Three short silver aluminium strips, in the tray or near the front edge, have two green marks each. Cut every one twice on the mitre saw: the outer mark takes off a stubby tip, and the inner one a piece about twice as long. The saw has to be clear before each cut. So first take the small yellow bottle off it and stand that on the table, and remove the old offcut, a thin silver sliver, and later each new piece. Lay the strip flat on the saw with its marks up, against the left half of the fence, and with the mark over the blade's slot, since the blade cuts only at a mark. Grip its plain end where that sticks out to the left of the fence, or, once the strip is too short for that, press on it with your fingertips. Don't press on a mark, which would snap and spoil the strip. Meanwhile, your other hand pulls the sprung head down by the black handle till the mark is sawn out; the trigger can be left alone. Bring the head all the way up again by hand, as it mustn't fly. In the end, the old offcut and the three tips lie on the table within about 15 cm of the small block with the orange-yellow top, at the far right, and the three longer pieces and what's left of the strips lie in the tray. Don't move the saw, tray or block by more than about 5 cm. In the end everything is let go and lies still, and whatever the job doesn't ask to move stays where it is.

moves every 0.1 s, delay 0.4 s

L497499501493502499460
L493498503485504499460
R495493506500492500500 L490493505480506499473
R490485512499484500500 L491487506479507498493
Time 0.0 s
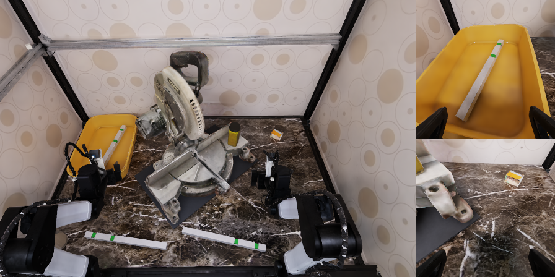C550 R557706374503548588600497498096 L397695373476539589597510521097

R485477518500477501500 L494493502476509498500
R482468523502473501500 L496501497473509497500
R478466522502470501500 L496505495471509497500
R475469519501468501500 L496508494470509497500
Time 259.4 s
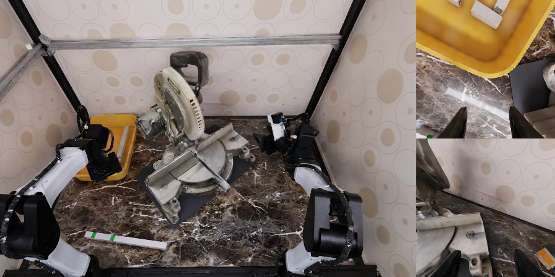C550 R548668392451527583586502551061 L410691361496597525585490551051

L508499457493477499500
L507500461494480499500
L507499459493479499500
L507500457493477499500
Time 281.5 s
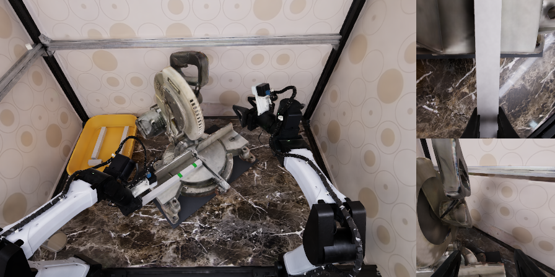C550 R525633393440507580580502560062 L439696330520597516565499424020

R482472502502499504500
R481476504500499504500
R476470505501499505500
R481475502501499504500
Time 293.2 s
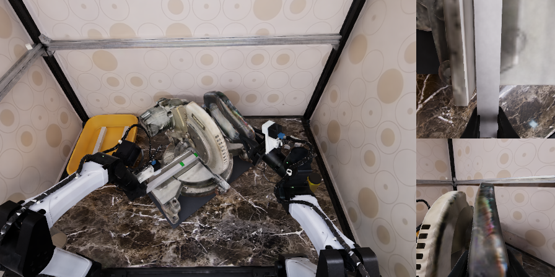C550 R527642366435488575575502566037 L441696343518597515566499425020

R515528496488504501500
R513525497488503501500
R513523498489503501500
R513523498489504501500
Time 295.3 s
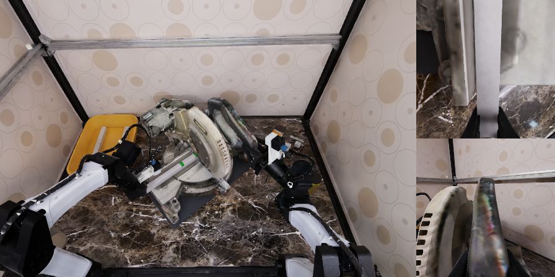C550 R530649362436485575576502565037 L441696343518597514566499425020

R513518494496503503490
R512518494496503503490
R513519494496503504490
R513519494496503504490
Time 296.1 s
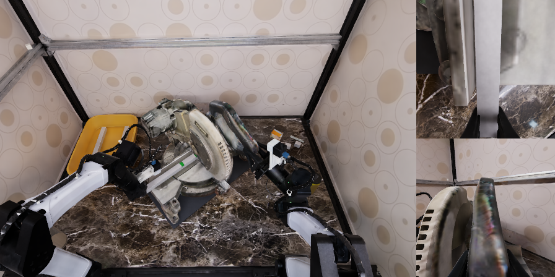C550 R531653361436480575576502565037 L441696343518597514566499425020

R512518494495503504490
R511517495495503503490
R511515495494503503490
R510513496494503503490
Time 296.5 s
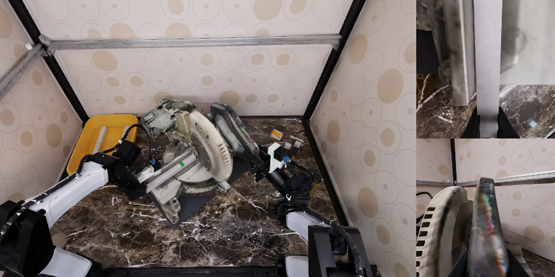C550 R532655360437478574576502565037 L441696343518597514566499425020

R510513496494503503490
R510513496494503503490
R510513496494503503490
R510513496494503503490
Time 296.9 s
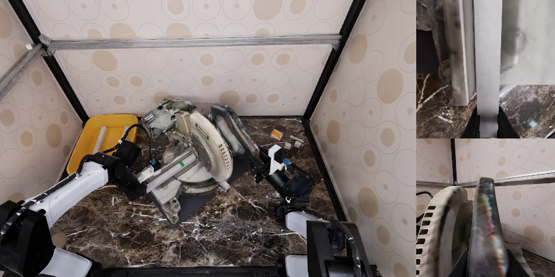C550 R532656359437477574576502565037 L441696343518597514566499425020

R510513496494503503490
R509509497494502502504
R508504499493502501500
R507500500493502500500
R506496501493502500500
R503481507491503497500
R500467512489503495500
R495454520491503496500
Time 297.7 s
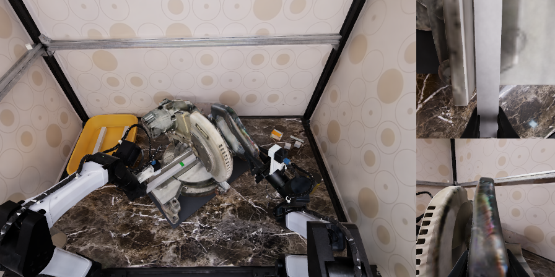C550 R532656359437477574576502565037 L441696343518597514566499425020

R492448524494503498500
R490447527496504499500
R488446529498505499500
R486446532499505500500
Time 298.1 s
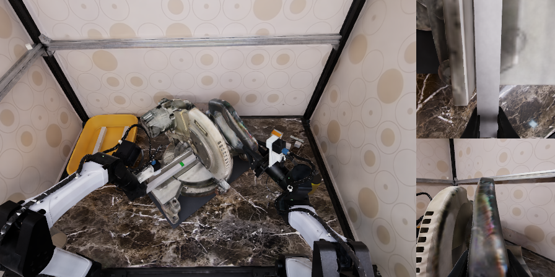C550 R530648362435484575575502566037 L441696343518597514566499425020

R485446534499505500500
R484448535500505500500
R484449536500505500500
R484450537501505500500
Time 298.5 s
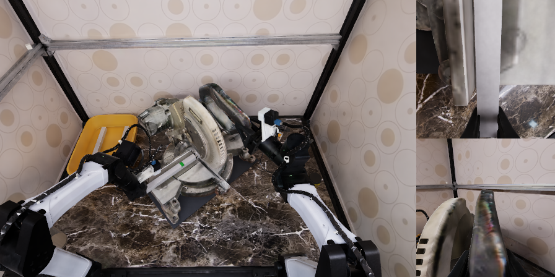C550 R522631372435487575575502566037 L441696343518597514566499425020

R484451538501506499500
R486453537502506499500
R487454536503506499500
R493453529505506500500
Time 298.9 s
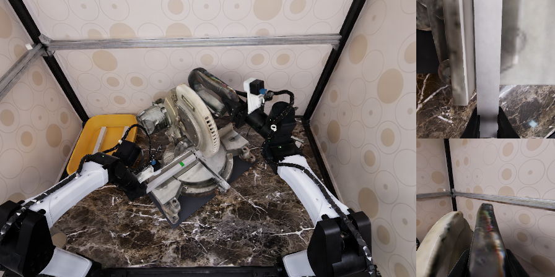C550 R512617385434487574575503566037 L441696342518597514566499425020

R498450523507506500500
R505447514509507501500
R509443507511507502500
R509456503509505501500
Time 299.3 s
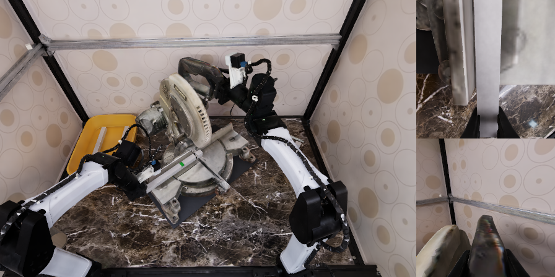C550 R500607400434488574574504567037 L441696342518597514566499425020

R508467500507505500500
R507474498506504500500
R508478497505504499500
R506482497504503499500
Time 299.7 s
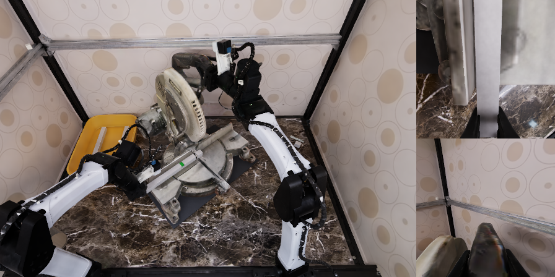C550 R492604409434488574575504566037 L441696342518597514566499425020

R504486498503503498500
R503489498502502498500
R502491499501502498500
R500493500501502498500
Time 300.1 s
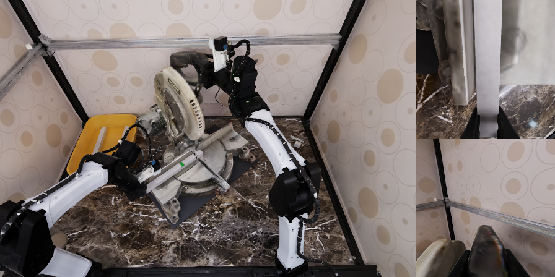C550 R491604411435488575575504566037 L441696342518597514566499425020

R499496501
R498498502501502498500
R498500504500502498500
R498500505
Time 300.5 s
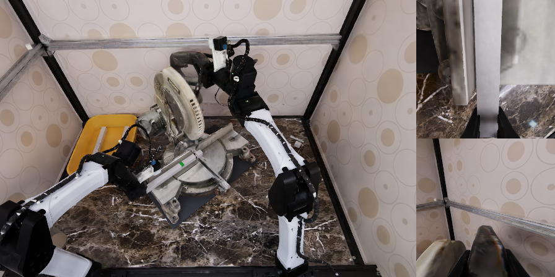C550 R490604412435488575575504566037 L441696342518597514566499425020

R498500504
R499499504
R499499504
R498500504
R499499504
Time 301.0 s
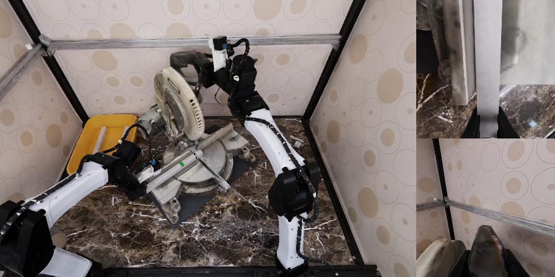C550 R490604412435489575575504566037 L441696342518597514566499425020

R499500504
R499499504
R499500504
R498500504501502498521
R498499504501502498521
R499500504500502498514
hold
R499502499
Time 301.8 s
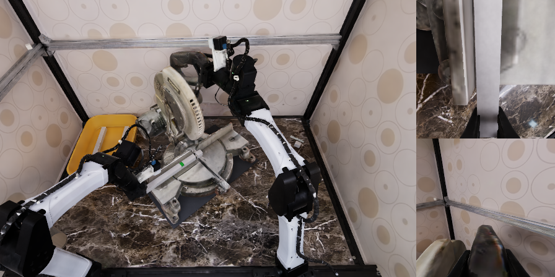C550 R490604412435489575575504566041 L441696342518597514566499425020

R498503499
R507507488
R518509477
R526510467
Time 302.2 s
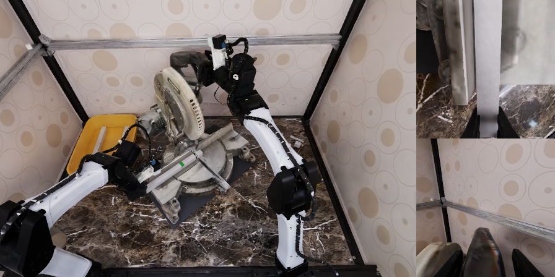C550 R490603413436487576576502565058 L441696342518597514566499425020

R529498457502499501500
R530486453506499502500
R528485452507499501500
R522494454505499500500
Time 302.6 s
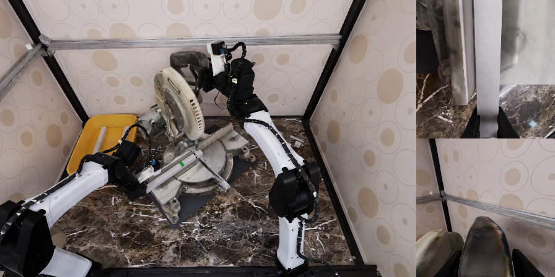C550 R491611411436495576576504564058 L441696342518597514566499425020

R518504456502498499500
R515512459500498498500
R513519462499499497500
R512523464499499497500
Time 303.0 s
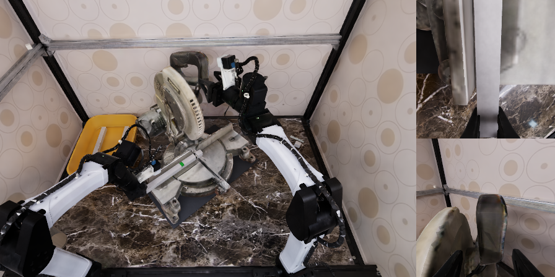C550 R498614399436497577577505564058 L441696342518597514566499425020

R511526466498499497500
R508530473498499497494
R505532479499500497494
R503534483499500497492
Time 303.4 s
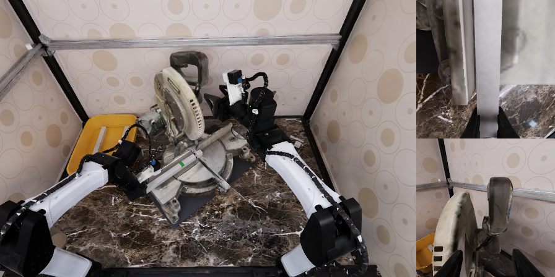C550 R502620387436501577577504564058 L441696342518597514566499425020

R500536486499499497500
R499534488500499497500
R498531489501500498500
R498531489501500498500
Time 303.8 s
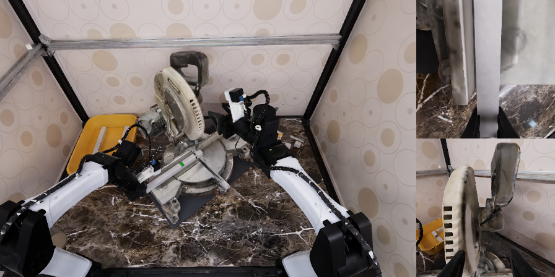C550 R504632380436509576577504564051 L441696342518597514566499425020

R498532490501500498500
R499532491501500498500
R498535492500500498500
R497538493499500498500
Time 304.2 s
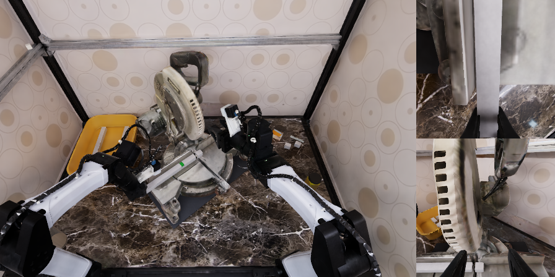C550 R503647378436518575576504564048 L441696342518597514566499425020

R497542494498500498500
R497544494498500498500 L497500498
R497542494499500498500 L495500495
R497537495499500498500 L492500494501500499490
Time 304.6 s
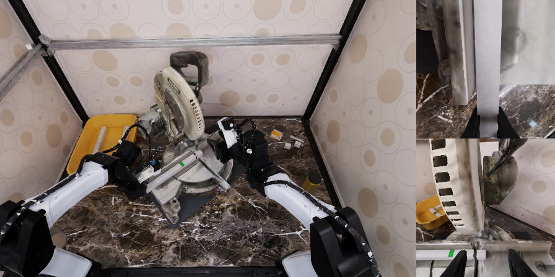C550 R502659375437522574577503564048 L441696342518597514566499425020

R498524496 L493500493
R499518496502500500500 L493501494
R500516496502500500500 L495501496
R499518495 L496501497
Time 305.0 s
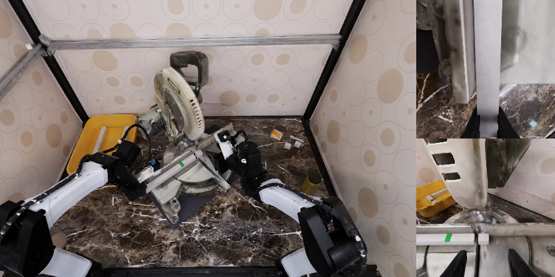C550 R501675373438530573577504564048 L440696342518597514566499425020

R499518495500499500500 L496501497
R500514494 L496501497
R500511495501499500500 L497501497502500498490
R500510495 L497501497
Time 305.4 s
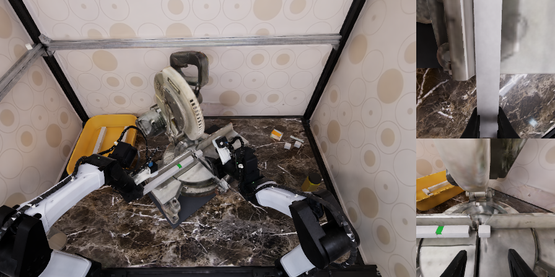C550 R500682373439532572577503564048 L438696340517597514566499424020

R500511495500500500500 L498501498
R500512494 L499500499
R500511494 L499500499
R501509494
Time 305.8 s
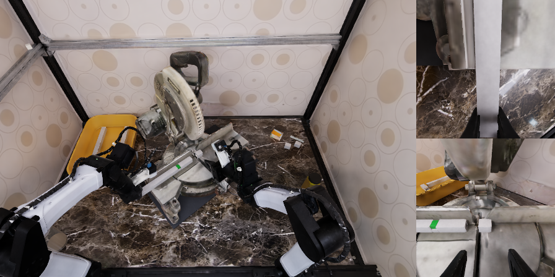C550 R500686373439533572577502564048 L437696340517597514565499424020

R502506495
R502503495
R502502495
R502503495
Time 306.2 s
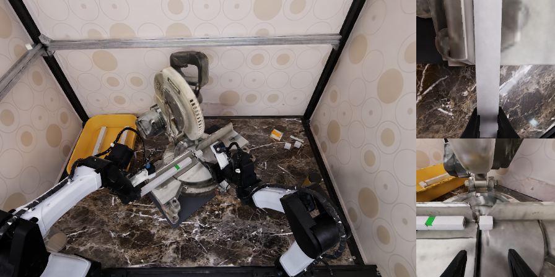C550 R500689372440534572577502564048 L436696339518597514565499424020

R502503495 L503500502
R501502496 L503499503
R501500498 L503499503
R500498499 L503499503
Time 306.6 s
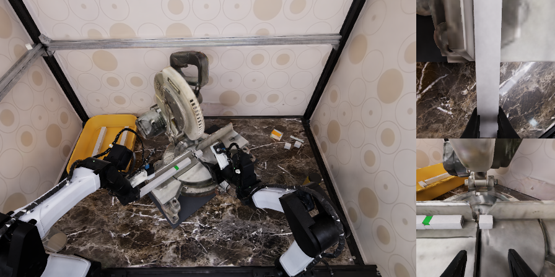C550 R500689372440534572577502564048 L436696338518597514565499424020

L503499503
L503499502
L502499502
L502499502
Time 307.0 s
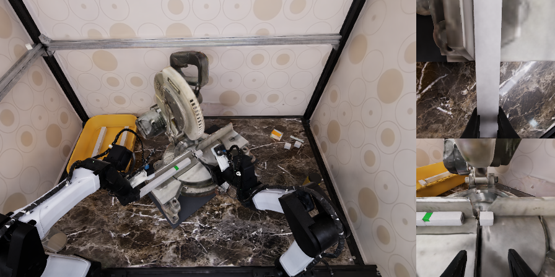C550 R500690371440534572577502564048 L436696338518597515566499424020

L502499502
L501499502
hold
hold
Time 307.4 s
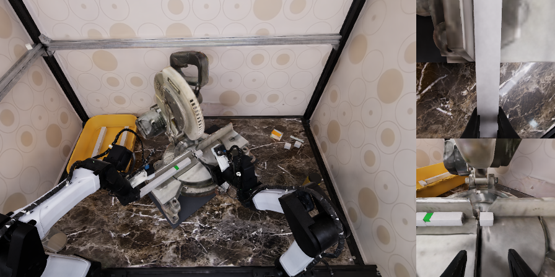C550 R500690371440533572577502564048 L436696338518597515566499425020

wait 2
R491504511
R482509522
R477511527
R473510532
R474505533
R476502533503501501500 L500499501501500500523
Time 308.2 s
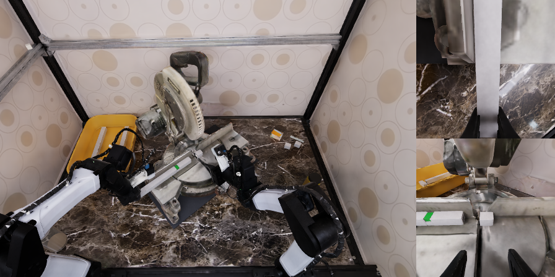C550 R499691372439534572577502564048 L436696339519597515566499425020

R479502528 L500499501501500500523
R487501518 L491498492507501499519
R492500511 L483498482510501498500
R495499507 L482499479509502499500
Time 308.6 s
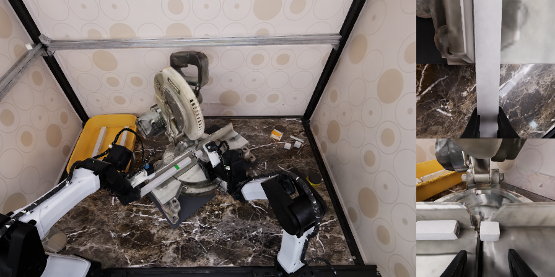C550 R492696380439535571576503564048 L436696339519597515566499425022

R496499507 L484499482508503499500
R496499507 L487503486507504499500
R496499505 L487507484506503500500
R497500503 L489505485505504500500
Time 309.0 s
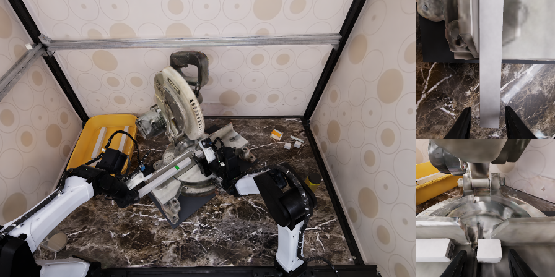C550 R489697384439535571577503564048 L434695337521594525567505426042

L492504488504504500500
L497506493501503500460
L503509495499503501460
L505509497497503501481
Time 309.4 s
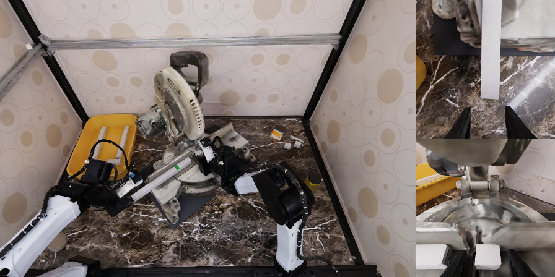C550 R488697386439534572577502564048 L429693333523591535567512426042

R501499499 L506510498497502501500
R502499499 L506511498496501501500
R502500499 L504510498496501501500
R502500499500500500494 L501509497496500502500
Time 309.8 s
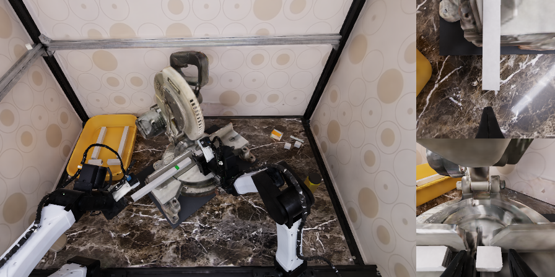C550 R487697386439534572577502564048 L428693332524588540566515426000

R502500498500500500494 L499509496496500502500
R502500498500500500488 L499508496497500502500
R502500498499500500488 L498508496497500502500
R502501498499500500488 L498508496497500502500
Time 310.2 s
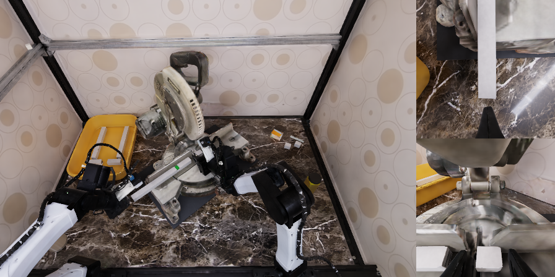C550 R487697386439534572577502564047 L430693333526588539564515425000

R502501498499500500488 L498508496497500502500
R502501498499501500488 L498507496497500502500
R502501499499501500488 L499504497
R502501499499500500494 L499502498
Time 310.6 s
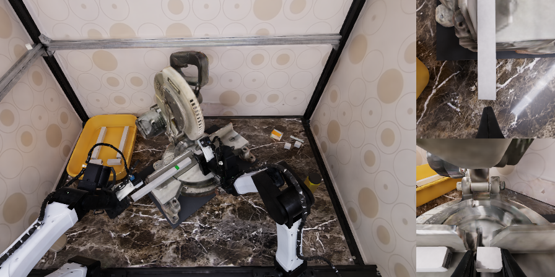C550 R487697386439533572577502564031 L430693333526588539564514425000

R501501498500500500494 L499501498
R501501498500500499494 L499501498
R501501498500500499504 L499501498
L500501498
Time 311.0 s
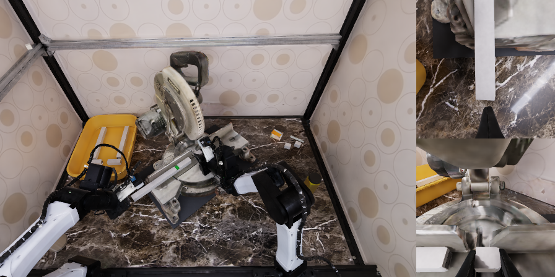C550 R487697386439533572577502564025 L430695332524590537564514425000

hold
hold
hold
hold
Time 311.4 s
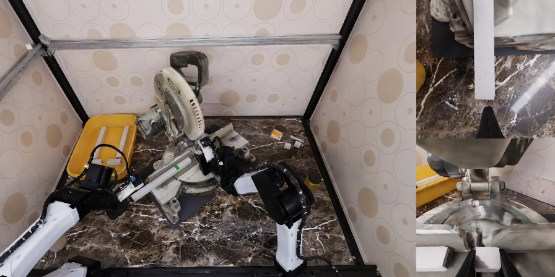C550 R487697386439533572577502564025 L430695332524590537564514425000

R509495489
R518490478
R517490481
R519485484501501500500
R525481488502502501500
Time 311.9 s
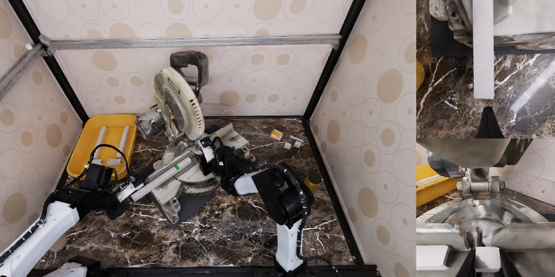C550 R488697385439533572577502564025 L430695332524590536564514425000

R531482484501503500500
R536484493501505500500
R537488502501507500500
R539496507500508500500
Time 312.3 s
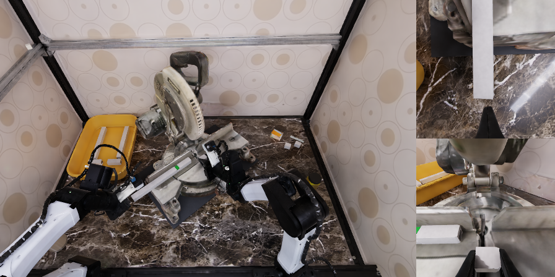C550 R493694378440535572578503563025 L430695332524590536564513425000

R540501508499509500500
R540500509500509500500
R539496511501509500500
R540495512501509500500
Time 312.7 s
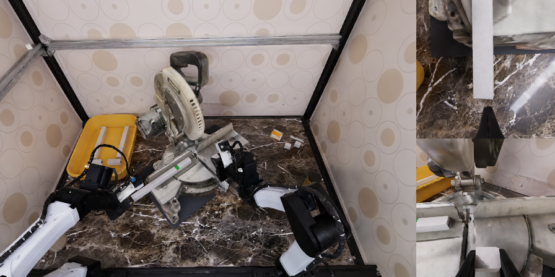C550 R506689376447535577583503556025 L430695332524590536564513425000

R540495513501509500500
R539497512501509500500
R537500514501509500500 L503499503
R537501516501509500500 L506499505
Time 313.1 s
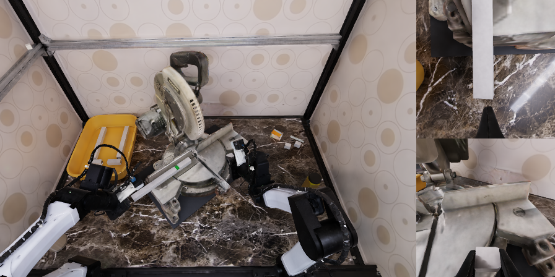C550 R520691379458537583589503545025 L430695332524590536564513425000

R537503517501509500500 L508499508
R538506521500510500500 L509498512
R537507525501510500500 L511495516
R536503530502511500500 L513491519504499498500
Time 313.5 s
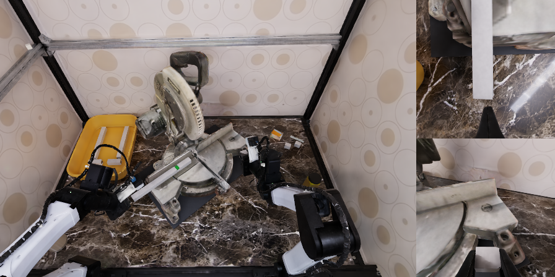C550 R534691383469538587595503533025 L430695332524590536564513424000

R536501534504511500500 L515488522505499498500
R536500536505512500500 L515488524505498498500
R537501536505512500500 L516488525505498498500
R537503536505513500500 L517488525505498498500
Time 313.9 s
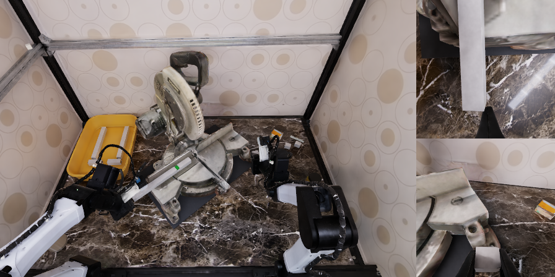C550 R546696386479542588598504521025 L433698332523592532563511423000

R537504537505513500500 L518488526505499498500
R537505537505513500500 L519488526505499498500
R537507536505513500500 L520489527505499498500
R536509535505513500500 L520489527505499498500
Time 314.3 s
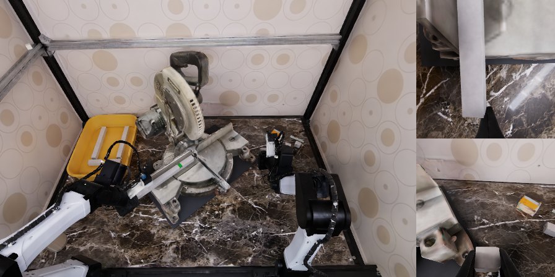C550 R557701394490544589599503510025 L437698335523592532563511423000

R533508533505512500500 L519489526505498497500
R526511529505509500500 L518489525505498497500
R520511525505507500500 L517489523505499497500
R515510522505505500500 L516489522505499498500
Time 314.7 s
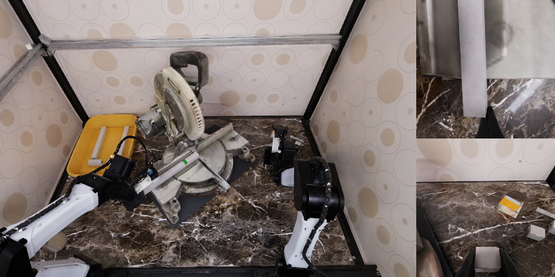C550 R567706403501545589600502497025 L442698340523592532563511423000

R512508519505504500500 L513489520505499498500
R510504517506503500500 L511490518505499498500
R509503516506502500500 L509491516505499498500
R507503515506502501500 L509491515504499498500
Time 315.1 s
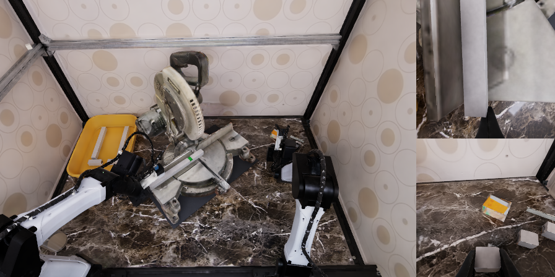C550 R574712409509546589599501489025 L446698344523592532563511423000

R507503515506502501500 L509491515504499498500
R506503514506502501500 L509490515504500498500
R506503514505501500500 L509491515504500498500
R506502514505501500500 L508492514504500498500
